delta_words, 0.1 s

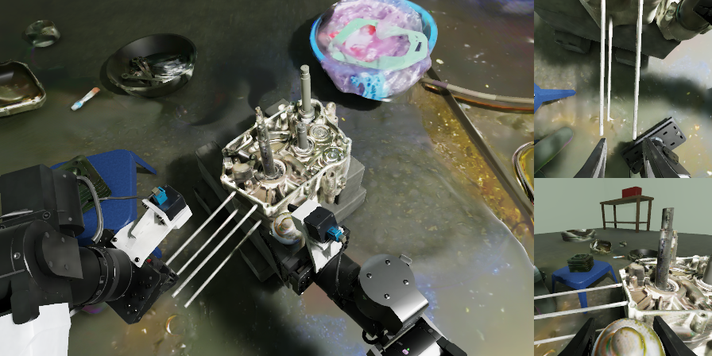R -18 475 260, -68 0 73, 73 1 68, 56. L -183 463 184, 24 90 36, 78 4 -62, 36. Camera 738, -6 81 59, 100 8 0

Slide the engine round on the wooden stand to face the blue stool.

R left 3 down 17 near 4 tipaway 1 ccw 6 tipright 4 close 1 L left 21 down 29 away 20 tipnear 6 cw 3 tipleft 2 open 1
